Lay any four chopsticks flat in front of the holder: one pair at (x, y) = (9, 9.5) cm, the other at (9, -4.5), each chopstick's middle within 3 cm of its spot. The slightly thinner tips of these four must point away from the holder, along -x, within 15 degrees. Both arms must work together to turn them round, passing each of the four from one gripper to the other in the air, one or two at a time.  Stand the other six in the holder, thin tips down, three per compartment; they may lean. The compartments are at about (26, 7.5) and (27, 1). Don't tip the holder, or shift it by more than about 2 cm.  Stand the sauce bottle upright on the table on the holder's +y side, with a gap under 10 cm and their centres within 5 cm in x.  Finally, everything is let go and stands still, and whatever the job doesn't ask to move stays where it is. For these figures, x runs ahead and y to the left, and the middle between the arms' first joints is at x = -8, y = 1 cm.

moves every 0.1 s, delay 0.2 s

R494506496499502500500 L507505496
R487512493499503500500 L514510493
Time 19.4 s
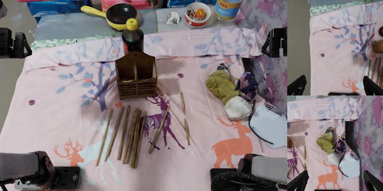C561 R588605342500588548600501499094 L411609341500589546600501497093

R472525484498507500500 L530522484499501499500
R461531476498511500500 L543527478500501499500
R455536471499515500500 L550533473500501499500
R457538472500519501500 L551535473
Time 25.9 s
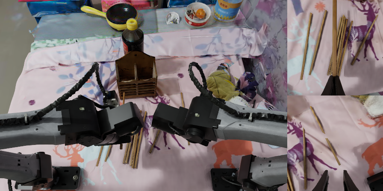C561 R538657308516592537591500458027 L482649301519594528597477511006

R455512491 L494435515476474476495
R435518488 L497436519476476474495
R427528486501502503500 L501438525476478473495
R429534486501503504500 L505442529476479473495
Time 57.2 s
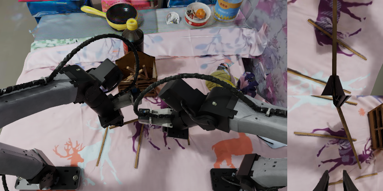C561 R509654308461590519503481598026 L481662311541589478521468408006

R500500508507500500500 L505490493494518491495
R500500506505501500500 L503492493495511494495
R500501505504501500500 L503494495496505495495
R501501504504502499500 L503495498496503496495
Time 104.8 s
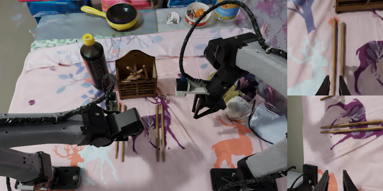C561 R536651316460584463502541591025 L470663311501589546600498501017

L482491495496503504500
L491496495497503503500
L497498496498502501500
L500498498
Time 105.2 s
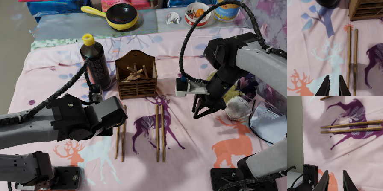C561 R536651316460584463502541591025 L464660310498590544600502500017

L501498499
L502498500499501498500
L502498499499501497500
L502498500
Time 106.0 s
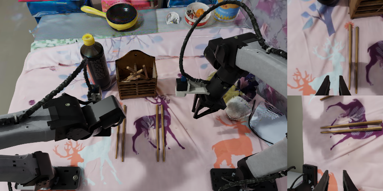C561 R535651316460584464502541591025 L464659310499590543600501499017

hold
hold
hold
hold
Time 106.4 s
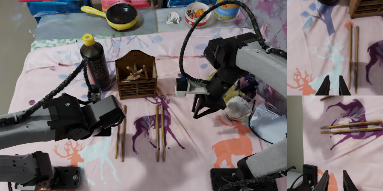C561 R535651316460584464502541591025 L464659310499590543600501499017

hold
hold
hold
hold
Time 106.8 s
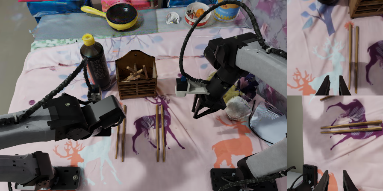C561 R535651316460584464502541591025 L464659310499590543600501499017

hold
hold
hold
hold
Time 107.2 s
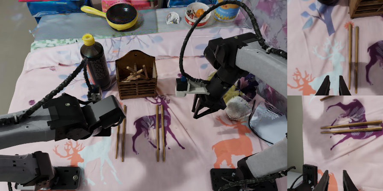C561 R535651316460584464502541591025 L464659310499590543600501499017

done
